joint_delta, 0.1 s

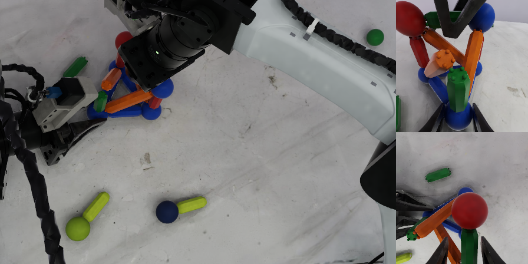R joints 48 130 122 -67 4 14, 342 64 101, 21 13 -97, 56 -83 1, 39. L joints -6 115 22 67 59 25, 304 128 25, 36 -90 -25, -93 -37 0, 33. Camera 3 201 728, 34 -30 -89, -11 -95 27

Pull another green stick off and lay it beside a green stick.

R498492497500502503501 L500500500500500500467
